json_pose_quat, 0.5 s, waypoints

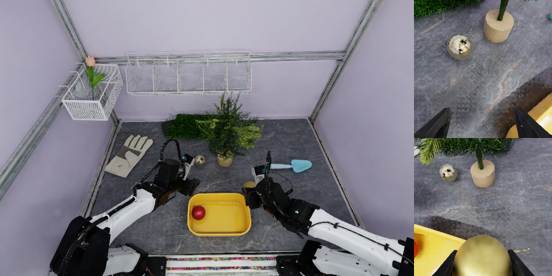R 243 -117 131, 71 31 -63, 27 -95 -17, 57. L 307 119 101, 57 -45 -68, -54 -84 10, 72. Camera -121 46 879, 64 0 -77, -1 -100 -1
{"right": {"position": [0.243, -0.117, 0.131], "rotation": [0.133, -0.899, -0.088, -0.409], "gripper": 0.057}, "left": {"position": [0.307, 0.119, 0.101], "rotation": [0.156, 0.885, -0.240, 0.367], "gripper": 0.072}}

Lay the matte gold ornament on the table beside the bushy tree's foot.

{"right": {"position": [0.276, -0.177, 0.134], "rotation": [0.209, -0.867, -0.085, -0.445], "gripper": 0.051}, "left": {"position": [0.258, 0.115, 0.117], "rotation": [0.041, 0.877, -0.407, 0.254], "gripper": 0.073}}
